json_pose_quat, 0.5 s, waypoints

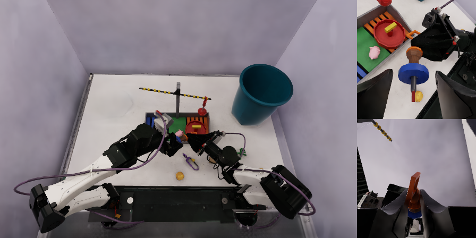R 241 -47 204, 70 71 6, -23 30 -93, 15. L 206 15 245, 52 -76 -38, -70 -64 31, 64. Camera -116 20 987, 49 -2 -87, 0 -100 2
{"right": {"position": [0.241, -0.047, 0.204], "rotation": [0.712, -0.575, 0.376, -0.146], "gripper": 0.015}, "left": {"position": [0.206, 0.015, 0.245], "rotation": [0.342, 0.789, -0.255, 0.442], "gripper": 0.064}}

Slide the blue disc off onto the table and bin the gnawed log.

{"right": {"gripper": 0.000}, "left": {"position": [0.206, 0.015, 0.243], "rotation": [0.339, 0.792, -0.251, 0.441]}}
